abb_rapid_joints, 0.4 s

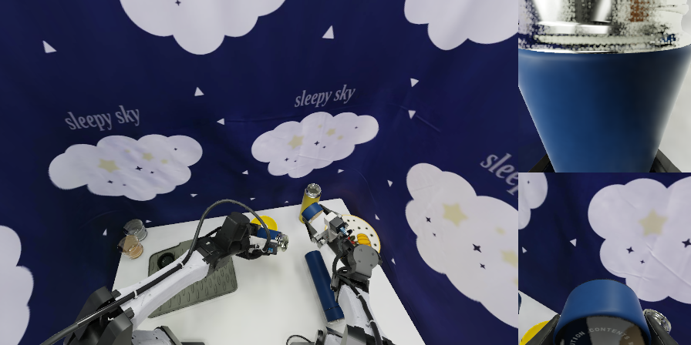R joints -21 67 21 61 -54 -1, 325 -209 283, 82 55 16, 51 -83 24, 65. L joints -38 81 54 -15 4 67, 312 -31 167, 54 -51 -67, -74 10 -67, 65. Camera -59 -38 865, 70 0 -72, 0 -100 0
T_ROB_R: MoveAbsJ [-21.5,66.7,20.9,61.4,-53.6,-0.9], vmax, fine, tool0;
T_ROB_R: g_MoveTo 64.9;
T_ROB_L: MoveAbsJ [-38.4,81.4,54.3,-15.3,4.2,67.4], vmax, fine, tool0;
T_ROB_L: g_MoveTo 64.9;

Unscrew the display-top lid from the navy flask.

T_ROB_R: g_MoveTo 24.0;
T_ROB_L: MoveAbsJ [-34.6,81.0,44.7,-1.9,27.9,53.8], vmax, fine, tool0;
T_ROB_L: g_MoveTo 24.4;
